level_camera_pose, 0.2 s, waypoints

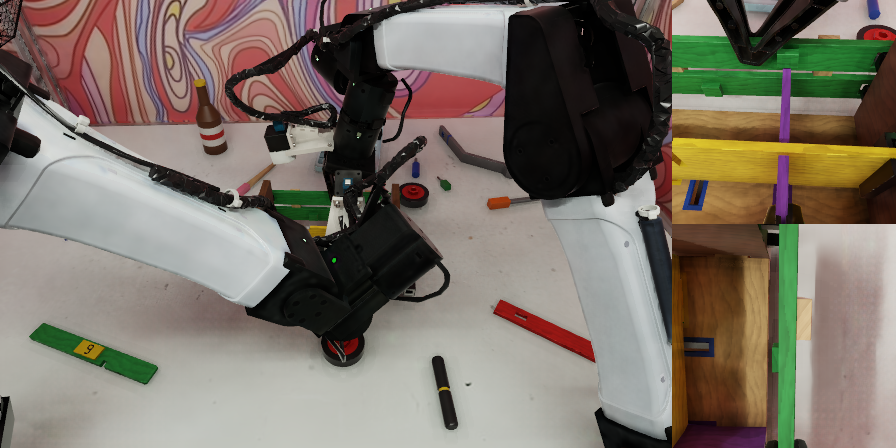R -9 411 512, -27 96 4, 6 -2 100, 6. L 6 422 403, 5 50 86, 100 1 -6, 5. Camera 495, -2 68 74, 100 3 0
R498603378473596504506498600006 L501605351505550586600501494005

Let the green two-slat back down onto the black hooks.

R498603376475597502507500600000 L501605351505550586600501494000
